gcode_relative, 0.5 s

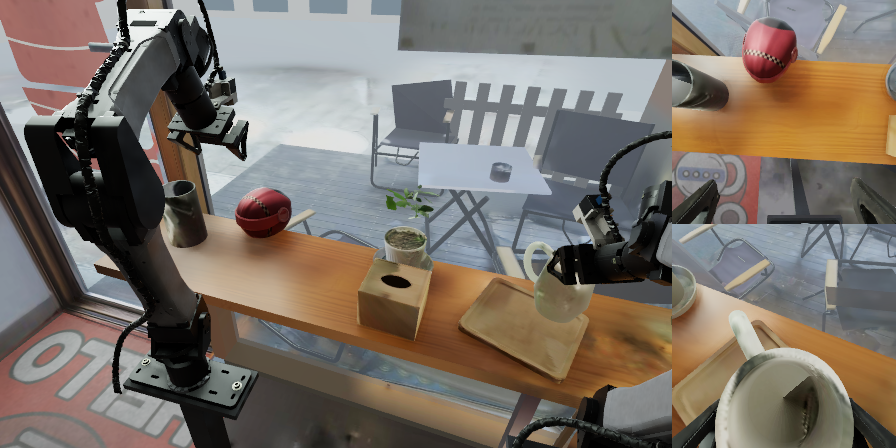R 309 -312 156, 68 24 -69, 34 -94 1, 82. L 274 358 319, 46 2 -89, 0 -100 -2, 93. Camera -329 -40 597, 81 23 -54, 27 -96 0

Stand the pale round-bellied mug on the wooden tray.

T1 G91 G1 X1.5 Y-2.6 Z-19.5 A-0.4 B-0.2 C-0.3 S41.7
